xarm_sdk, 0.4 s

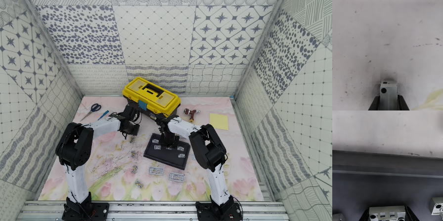R 320 -81 23, -2 0 -100, -22 -98 0, 35. L 426 139 28, 37 -9 -93, -25 -97 -1, 20. Camera -109 -63 886, 63 0 -77, 0 -100 0
right.set_servo_cartesian([319.8, -80.8, 23.2, 179.8, 1.0, -12.6])
right.set_gripper_position(345)
left.set_servo_cartesian([425.6, 138.9, 27.7, -179.5, -22.0, -14.7])
left.set_gripper_position(191)

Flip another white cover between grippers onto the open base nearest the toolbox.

right.set_servo_cartesian([319.8, -80.8, 23.2, 179.8, 0.9, -12.6])
right.set_gripper_position(276)
left.set_servo_cartesian([421.0, 139.1, 44.8, -180.6, -22.0, -14.7])
left.set_gripper_position(74)
